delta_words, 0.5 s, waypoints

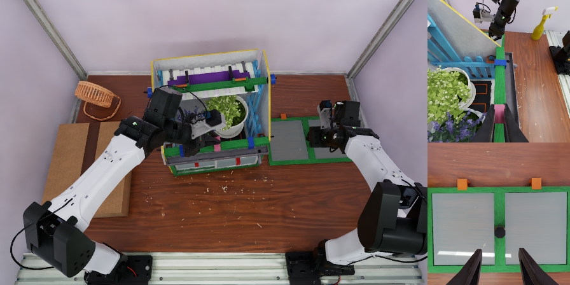R 351 795 397, -2 88 47, 100 0 5, 50. L 2 637 308, 82 57 10, 13 0 -99, 12. Camera 875, -1 91 42, 100 1 0

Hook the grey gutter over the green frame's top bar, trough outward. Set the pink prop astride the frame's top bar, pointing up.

R right 0 open 1 L up 4 near 2 tipaway 0 close 12
